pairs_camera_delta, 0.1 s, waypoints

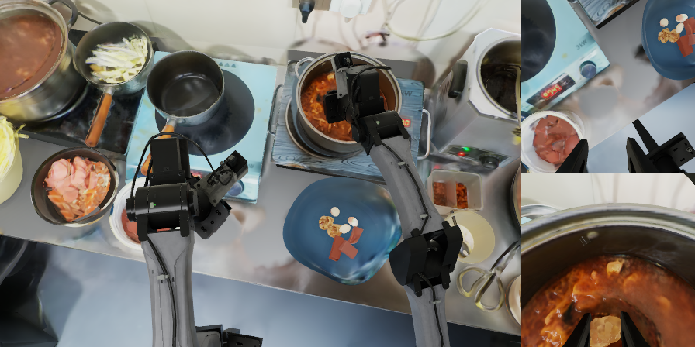R 179 -188 1000, -18 -43 89, 97 -24 7, 29. L -86 60 788, 26 6 96, 72 66 -23, 38. Camera 1018, 0 -32 -95

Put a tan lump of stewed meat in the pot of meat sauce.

R: position x=+4 y=-4 z=-4 rotation rx=+0.7 ry=-0.1 rz=+0.6 grip=-2 | L: position x=+0 y=+0 z=+0 rotation rx=+0.2 ry=-0.1 rz=+0.3 grip=+1
